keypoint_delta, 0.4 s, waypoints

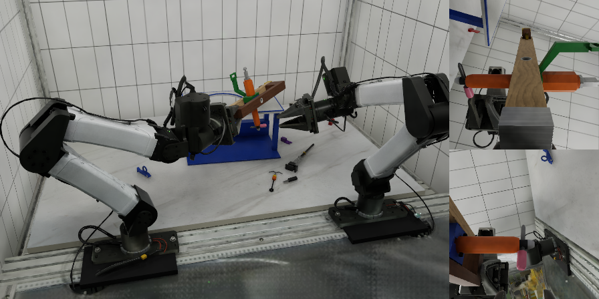R 159 480 1021, -97 24 -7, 25 96 -11, 24. L 28 421 944, 52 1 85, -22 -96 15, 24. Camera 685, 0 49 87, 100 0 0

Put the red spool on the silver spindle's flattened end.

R501503499498490496499499493 L500500500505523497495477504
